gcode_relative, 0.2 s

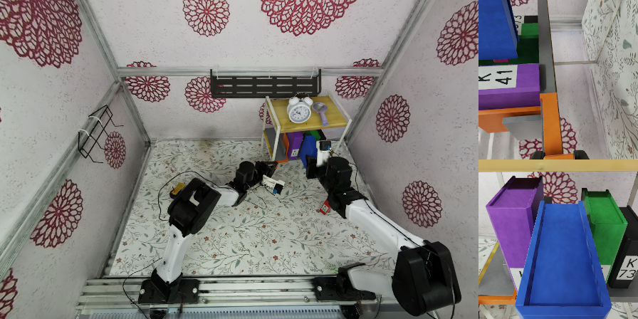R 410 -228 250, 96 12 -27, 13 -99 0, 30. L 445 -97 156, 61 -79 -11, -6 9 -99, 18. Camera -122 64 880, 64 -1 -77, -2 -100 0

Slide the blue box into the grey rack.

T1 G91 G1 X5.6 Y0.4 Z-0.7 A0.0 B0.0 C0.0 S18.7
T2 G91 G1 X0.0 Y0.0 Z0.0 A0.0 B0.0 C0.0 S3.0
